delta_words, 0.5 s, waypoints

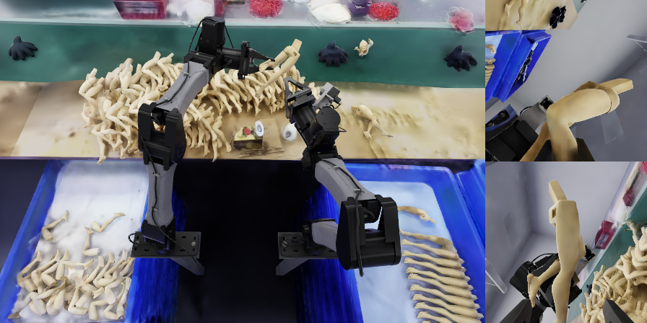R 135 582 546, -38 -12 92, 12 98 18, 62. L 83 566 621, 99 11 -7, 13 -79 60, 19. Camera 884, 0 89 46, 100 -1 0

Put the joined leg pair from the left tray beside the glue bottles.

R left 16 up 8 away 52 tipnear 1 ccw 1 tipright 1 open 1 L left 2 away 1 tipright 1 close 19
